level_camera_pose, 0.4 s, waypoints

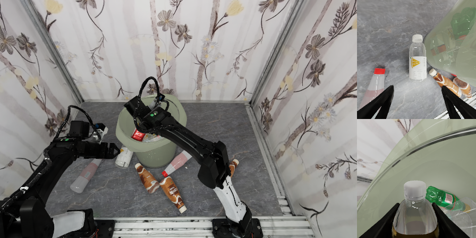R -120 629 548, -8 64 77, 87 43 -26, 57. L -299 730 411, 35 85 40, 94 -31 -16, 89. Camera 869, 2 77 64, 100 -2 0
R470657387492564577587543474057 L425683353535585540594469484089

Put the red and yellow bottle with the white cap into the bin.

R470661389496562579588540473017 L425683353535585540594469484090
